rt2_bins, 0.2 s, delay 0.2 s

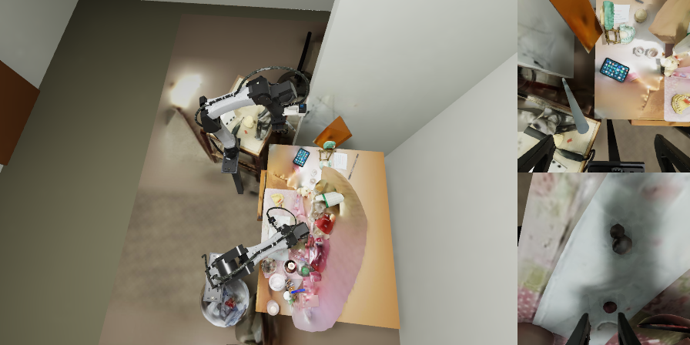R 292 -132 33, -2 -2 -100, 85 53 -3, 27. L 268 355 299, 46 1 -89, 2 -100 0, 93. Camera 193 -210 1236, -3 33 -94, 100 8 0

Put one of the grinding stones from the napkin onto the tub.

0 128 128 126 128 128 128 182 128 128 128 128 128 128 0
